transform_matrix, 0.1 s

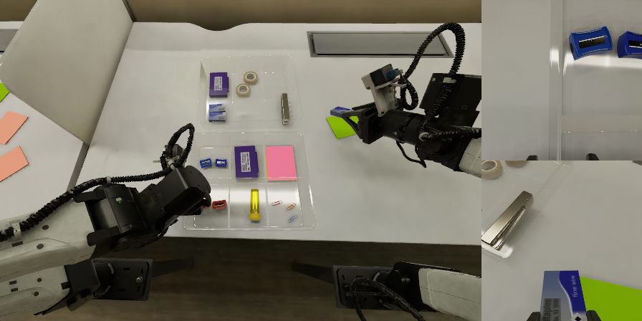R 383 -263 110, 68 42 -59, 52 -85 -1, 28. L 197 130 43, 50 -9 -86, 5 -99 13, 30. Camera 58 -4 544, 40 2 -91, 3 -100 -1
right matrix: 0.514 0.519 0.683 0.383 0.299 -0.855 0.424 -0.263 0.804 -0.014 -0.595 0.110; gripper: 0.028
left matrix: 0.866 0.049 0.498 0.197 0.108 -0.990 -0.089 0.130 0.489 0.131 -0.862 0.043; gripper: 0.030

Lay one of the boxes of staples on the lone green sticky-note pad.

right matrix: 0.355 0.416 0.837 0.394 0.182 -0.909 0.374 -0.298 0.917 0.020 -0.399 0.143; gripper: 0.000
left matrix: 0.866 0.049 0.498 0.197 0.107 -0.990 -0.088 0.130 0.489 0.130 -0.863 0.043
